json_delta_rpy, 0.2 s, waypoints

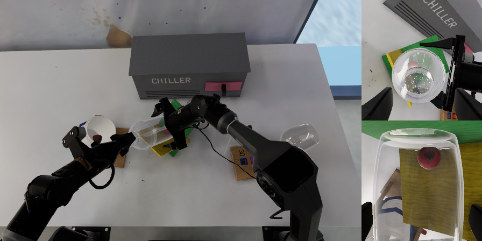R 334 75 121, 6 61 -79, -86 -37 -35, 98. L 245 165 235, 68 -42 -60, 17 -71 69, 63. Camera 6 -18 852, 44 4 -90, 1 -100 -4

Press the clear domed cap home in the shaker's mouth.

{"right": {"position": {"x": 0.9, "y": 0.8, "z": 3.0}, "rotation": {"roll": 0.3, "pitch": -0.1, "yaw": -0.2}, "grip": 1.00}, "left": {"position": {"x": -20.3, "y": 12.0, "z": 12.8}, "rotation": {"roll": 0.6, "pitch": 0.1, "yaw": -0.2}, "grip": 0.64}}
